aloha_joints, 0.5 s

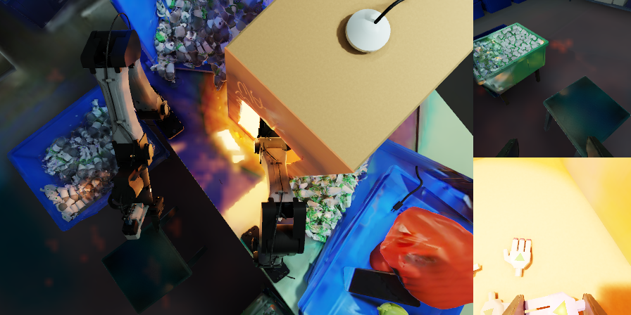R joints 54 114 70 -22 43 59, 343 -38 55, 73 -17 -67, -24 -97 -2, 47. L joints -125 70 35 10 0 0, -219 -4 173, -51 -74 -44, -82 57 -1, 55. Camera 79 -42 974, 4 6 -100, 80 -60 0
[-2.179, 1.226, 0.608, 0.166, -0.005, 0.005, 0.59, 0.943, 1.995, 1.217, -0.385, 0.759, 1.028, 0.51]

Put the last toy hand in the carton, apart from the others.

[-2.179, 1.226, 0.608, 0.166, -0.005, 0.005, 0.60, 0.901, 2.099, 1.315, -0.484, 0.815, 1.188, 0.46]
